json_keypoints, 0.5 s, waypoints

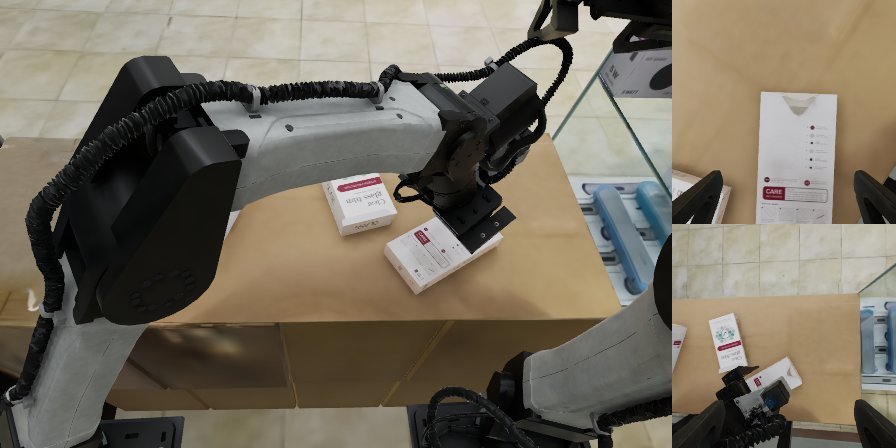R 328 -300 315, 48 8 -87, -2 -99 -10, 94. L 272 -224 89, 24 -38 -89, -86 -52 -1, 94. Camera -52 -20 558, 55 -6 -84, -5 -100 4
{"right": {"points": [270.7, -309.6, 419.5, 329.1, -243.5, 320.1, 327.2, -356.9, 308.9]}, "left": {"points": [244.0, -178.3, 195.8, 223.5, -253.7, 88.3, 321.2, -195.0, 89.0]}}

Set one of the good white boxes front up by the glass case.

{"right": {"points": [301.4, -325.3, 429.8, 360.0, -244.2, 342.5, 359.6, -354.6, 314.0]}, "left": {"points": [246.1, -194.1, 173.4, 223.3, -269.0, 66.1, 323.0, -213.8, 66.9]}}
